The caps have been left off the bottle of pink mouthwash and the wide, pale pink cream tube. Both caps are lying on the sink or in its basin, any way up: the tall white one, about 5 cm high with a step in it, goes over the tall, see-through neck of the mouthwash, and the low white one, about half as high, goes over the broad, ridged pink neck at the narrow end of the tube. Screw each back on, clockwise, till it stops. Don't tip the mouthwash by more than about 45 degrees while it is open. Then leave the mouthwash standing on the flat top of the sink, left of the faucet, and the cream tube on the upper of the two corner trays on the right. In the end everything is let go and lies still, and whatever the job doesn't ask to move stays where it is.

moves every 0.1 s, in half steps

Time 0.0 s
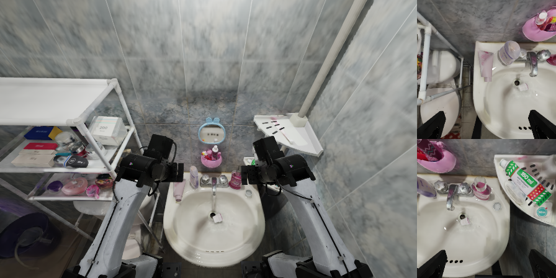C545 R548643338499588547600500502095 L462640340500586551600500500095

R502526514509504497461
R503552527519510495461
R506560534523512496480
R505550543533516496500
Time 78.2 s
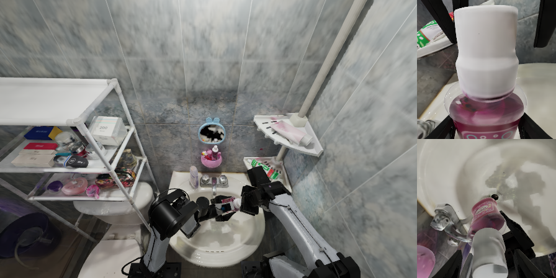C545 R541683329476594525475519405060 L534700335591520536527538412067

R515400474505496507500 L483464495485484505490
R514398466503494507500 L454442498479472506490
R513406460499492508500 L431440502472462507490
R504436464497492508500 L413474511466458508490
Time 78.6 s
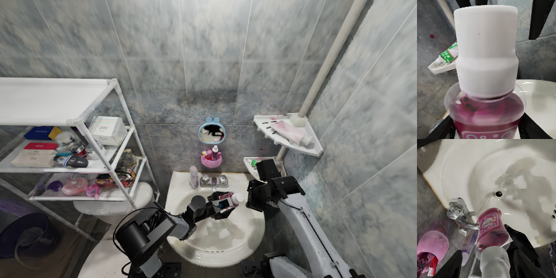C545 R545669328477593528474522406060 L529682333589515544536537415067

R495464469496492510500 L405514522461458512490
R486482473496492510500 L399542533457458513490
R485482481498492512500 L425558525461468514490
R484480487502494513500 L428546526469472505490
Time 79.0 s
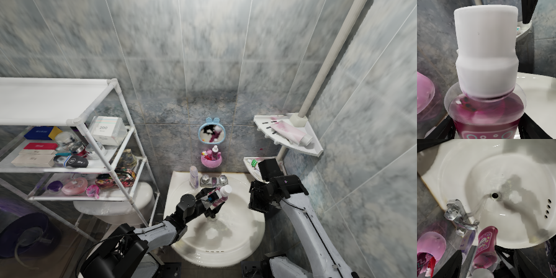C545 R546668325477594525476519405060 L516679337580520557550530419067

R483480491502494513500 L428536530474474499490
R485480493504494511500 L414526538477472494490
R489484496505496509500 L439516526481480495490
R492490499 L445510523485484491490
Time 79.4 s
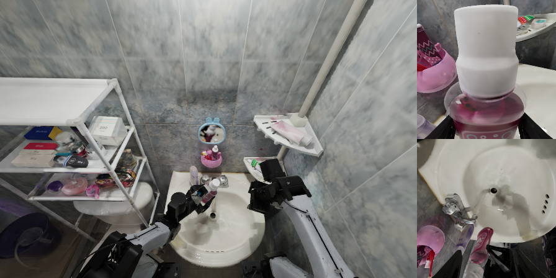C545 R544666324473593526477520405060 L504680343572521566562524425067

R496496501 L441512524486486489490
L423514533486482485490
L443510527488486488490
L449502524494488487490
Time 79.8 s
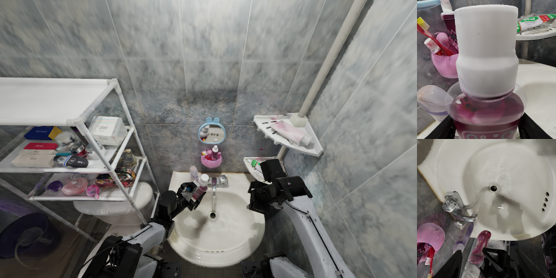C545 R544665324471592526477520405060 L493680347566520572570519431067

L445498525496490485490
L425500532497486483490
L445506525494488487490
L450508522494490487490
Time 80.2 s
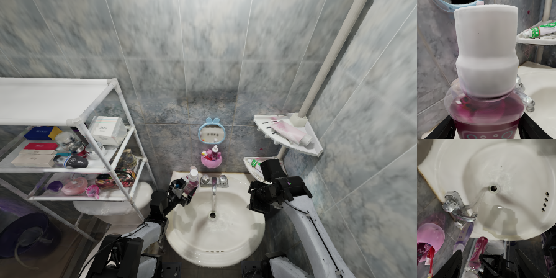C545 R544665324471592526477520405060 L482678352561514578576517438067

L445506523496490487490
L425508532495484485490
L441510524494486487490
L450508532494488487490
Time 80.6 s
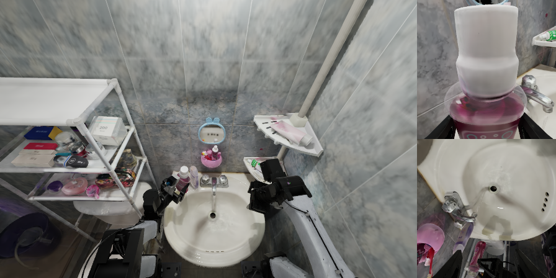C545 R544665324471592526477519405060 L472677356555511583582514444067

L450504542496490487490
L433506557496484485490
L449498548498486487490
L465500559500488488490
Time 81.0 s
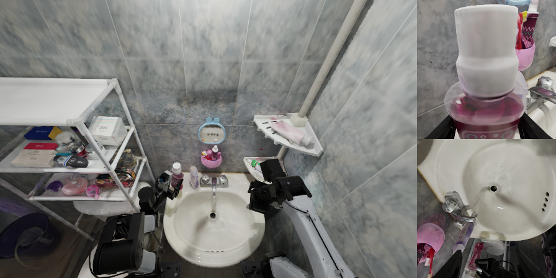C545 R544665324471592526477519405060 L464679362550509586586510450067

L479506572498490489490
L476520591496486489490
L478536594494484489490
L478546590494482489490
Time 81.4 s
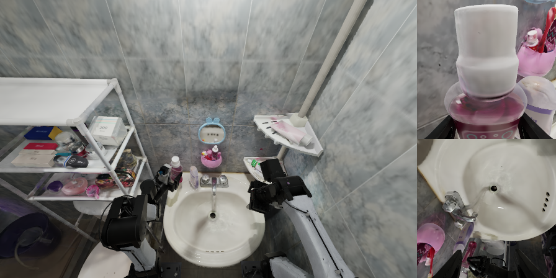C545 R544665324471592526477520405060 L461681374547507588588507453067

L485540564495486491490
L488540547495488491490
L490538537499490492490
L492542533499490494490
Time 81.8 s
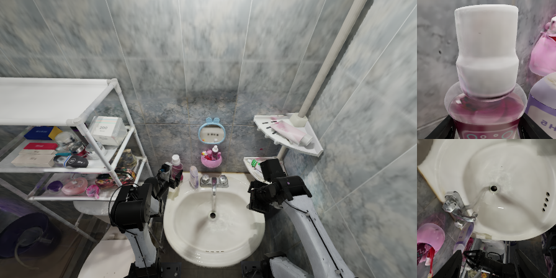C545 R544665324471592526477520405060 L460688380544507589589505456067

L493546529497492493490
L494540521497492495490
L494532521499494496490
L495530517499494496490
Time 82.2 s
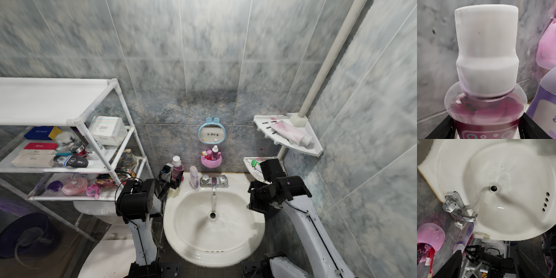C545 R544665324471592526477520405060 L460692382543507590590504456067

L495530515497494495490
L494526513497494495490
L494522511495494495490
L494518511495494495528
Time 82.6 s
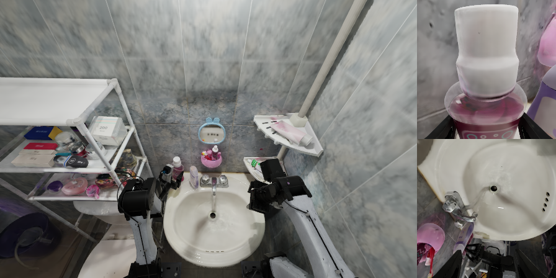C545 R544665324471592526477520405060 L461694382543506590590505457069

L494518511495494495528
L494520511495494495524
L495536507487494494500
L495548503481496495500
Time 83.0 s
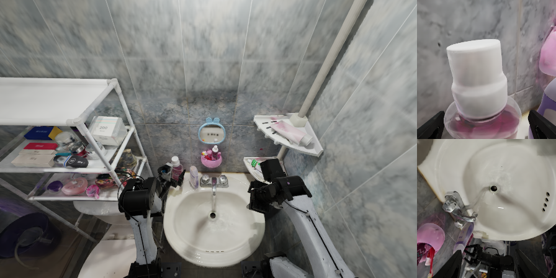C545 R544665324471592526477520405060 L460691383542501591591506458094

L496546501481496495500
L492528488484498497500
L488512476488500500500
L485498457489500502500
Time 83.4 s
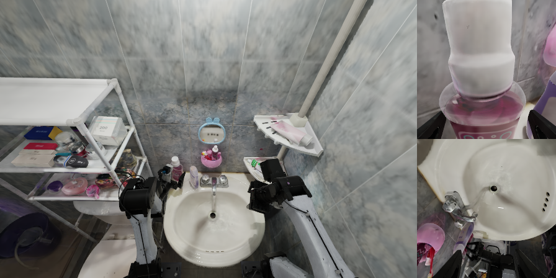C545 R544665324471592526477520405060 L460695383541506591591502459094

L481484446493500503500
L485472459
L488474463
L492484464497506504500
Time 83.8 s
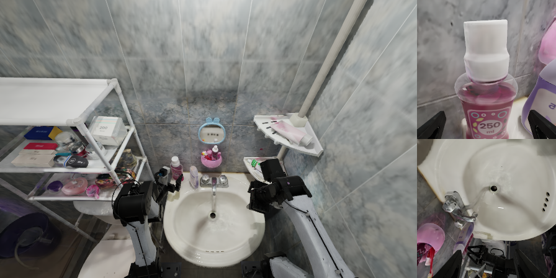C545 R544665324471592526477520405060 L457693377539509592592500461094

L493488460497506504500
L494484466499506506500
L497486469499506506500
L499490471499506506500
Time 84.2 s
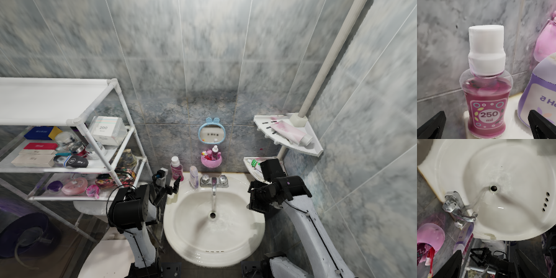C545 R544665324471592526477520405060 L455691373539511591592500461094

L497490471499504506500
L497492471499504506500
L497492473499504504500
L499494480501504504500
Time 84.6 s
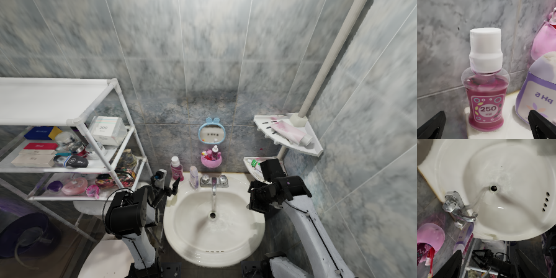C545 R544665324471592526477520405060 L454690370539512591592500461094

L501496484501504504500
L502496486501506504500
L502496488501506504500
L502496488501504504500
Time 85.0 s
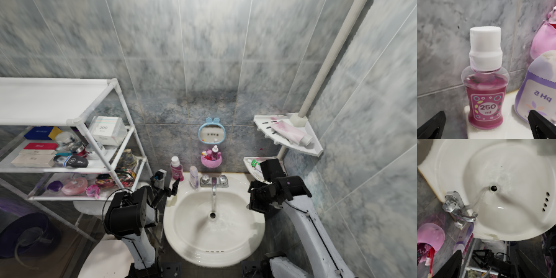C545 R544665324471592526477520405060 L454691370539512591592499460094

L502494488503504505500
L502494490503504505500
L501496494
L502496498
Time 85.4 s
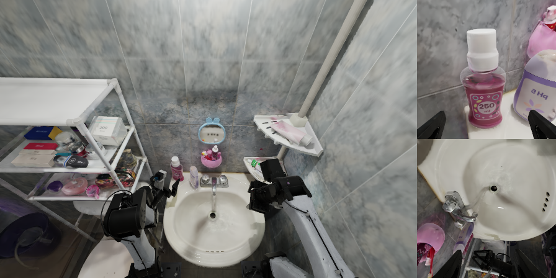C545 R544665324471592526477520405060 L454690369541512591591502459094

hold
hold
hold
hold
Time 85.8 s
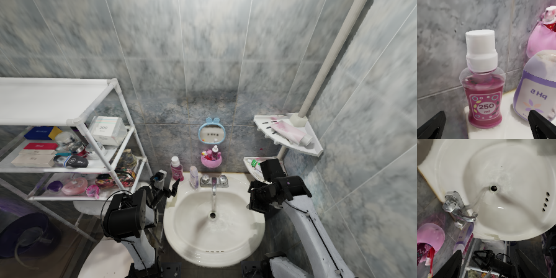C545 R544665324471592526477520405060 L454690369541512590591502458094

hold
hold
hold
hold
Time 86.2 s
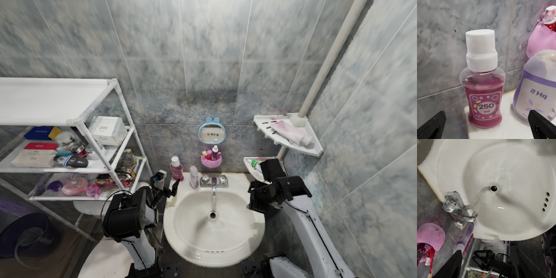C545 R544665324471592526477520405060 L454690369541512590591502458094

hold
hold
hold
hold
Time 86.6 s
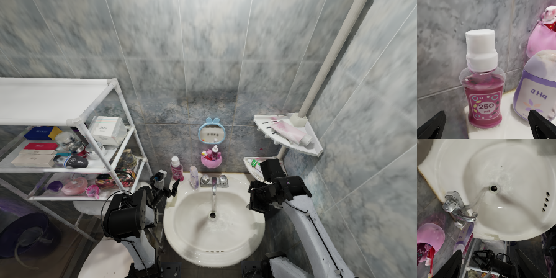C545 R544665324471592526477520405060 L454690369541512590591502458094

hold
hold
hold
hold
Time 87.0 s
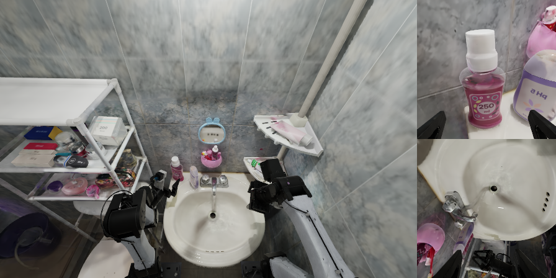C545 R544665324471592526477520405060 L454690369541512590591502458094

done
